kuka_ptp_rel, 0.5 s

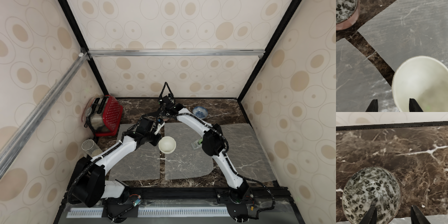R joints 42 141 133 -44 27 34, 507 47 125, 70 3 -71, -2 -100 -6, 37. L joints -28 78 50 -25 9 9, 303 117 124, 45 -43 -78, -64 -76 4, 36. Camera -124 64 881, 63 -1 -77, -1 -100 0

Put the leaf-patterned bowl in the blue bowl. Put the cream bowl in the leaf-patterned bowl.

R: PTP_REL {A1 0.18, A2 -0.10, A3 -0.02, A4 0.03, A5 0.15, A6 -0.01}
R: GRIP(35.9)
L: PTP_REL {A1 0.03, A2 -0.01, A3 -0.07, A4 -0.02, A5 0.08, A6 0.02}
L: GRIP(35.6)
